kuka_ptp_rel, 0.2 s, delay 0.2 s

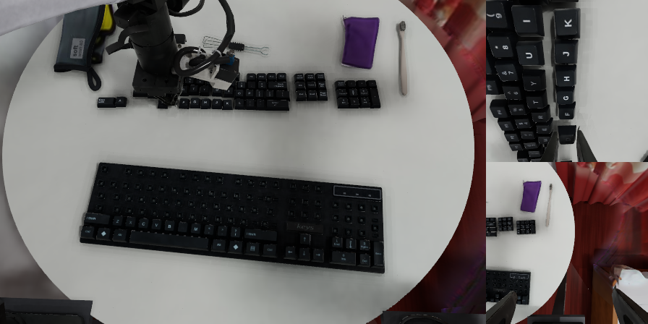R joints -13 79 98 -84 -7 -10, 280 -354 295, 45 2 -89, -1 -100 -3, 92. L joints -26 126 100 -65 0 65, 376 128 31, -1 1 -100, -100 1 1, 17. Camera 26 -13 535, 42 3 -91, 3 -100 -2

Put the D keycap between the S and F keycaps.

L: PTP_REL {A1 0.02, A2 0.37, A3 -0.43, A4 0.75, A5 0.00, A6 0.02}
L: GRIP(13.3)
